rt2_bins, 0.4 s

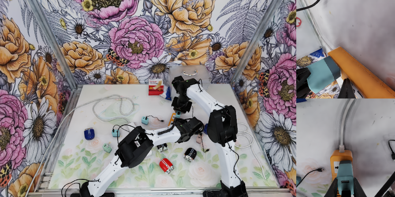R 437 -137 85, 9 3 -100, -39 -92 -6, 26. L 388 -118 43, 78 5 -63, -62 26 -74, 0. Camera -130 51 881, 65 -1 -76, -2 -100 0

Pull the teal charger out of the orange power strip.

0 132 128 170 130 123 128 255 129 128 127 127 128 128 255
